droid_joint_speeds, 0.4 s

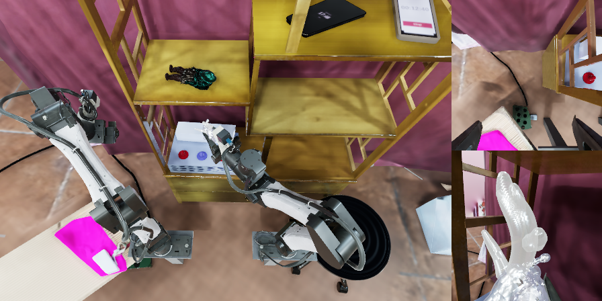R joints 43 71 31 47 1 -8, 297 49 290, 74 66 14, 65 -75 13, 27. L joints 40 89 111 -89 19 37, 275 381 311, 49 -1 -87, -1 -100 0, 92. Camera -163 -16 983, 49 1 -87, 2 -100 -1

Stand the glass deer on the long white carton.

[0.16, 0.63, 0.19, 0.39, 0.19, -0.01, 0.74, 0.00, 0.00, 0.00, 0.00, 0.00, 0.00, 0.00]
